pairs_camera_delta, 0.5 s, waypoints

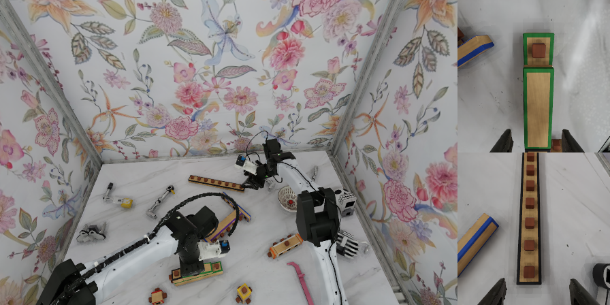R 68 114 1003, -64 36 68, 26 -73 63, 57. L -105 351 743, 5 69 72, 25 69 -68, 46. Camera 866, -2 -70 -72

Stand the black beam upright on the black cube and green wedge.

R: position x=-29 y=+27 z=+30 rotation rx=-2.6 ry=-1.6 rz=+0.7 grip=+1 | L: position x=-2 y=+1 z=-1 rotation rx=+0.0 ry=+0.3 rz=+0.3 grip=+1
